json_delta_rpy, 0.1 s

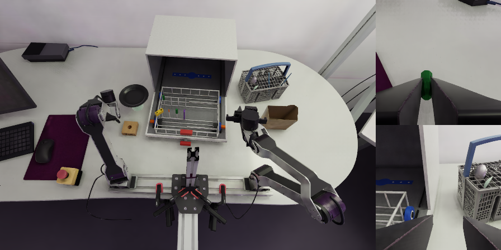R 300 -231 192, 92 -7 -38, -7 -100 0, 29. L 388 510 55, 42 77 -49, 88 -48 0, 11. Camera -188 14 920, 48 0 -88, 2 -100 1

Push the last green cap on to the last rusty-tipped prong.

{"right": {"grip": 0.34}, "left": {"position": {"x": -3.5, "y": -18.5, "z": 12.0}, "rotation": {"roll": -3.5, "pitch": 1.9, "yaw": 0.6}, "grip": 0.00}}
